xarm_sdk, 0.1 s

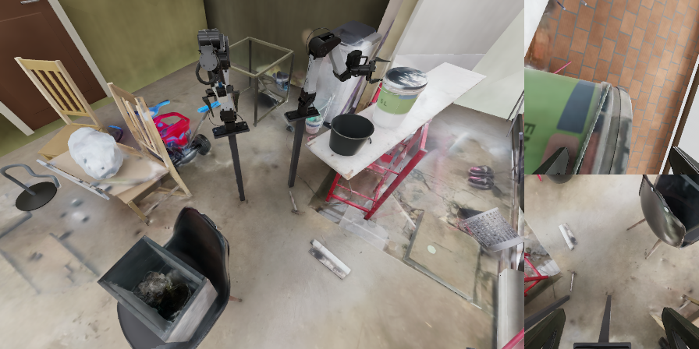R 269 -274 321, 49 0 -87, -1 -100 -1, 92. L 86 659 249, 58 81 11, -33 11 94, 88. Camera 981 -344 810, -59 18 -79, 31 95 -1
right.set_servo_cartesian([269.0, -273.6, 321.2, -179.4, -29.4, -0.8])
right.set_gripper_position(850)
left.set_servo_cartesian([85.9, 658.9, 248.9, 83.0, 19.3, 142.0])
left.set_gripper_position(810)

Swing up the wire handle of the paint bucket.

right.set_servo_cartesian([269.0, -273.6, 321.3, -179.3, -29.4, -0.8])
left.set_servo_cartesian([97.9, 632.4, 247.0, 83.0, 14.8, 134.2])
left.set_gripper_position(819)
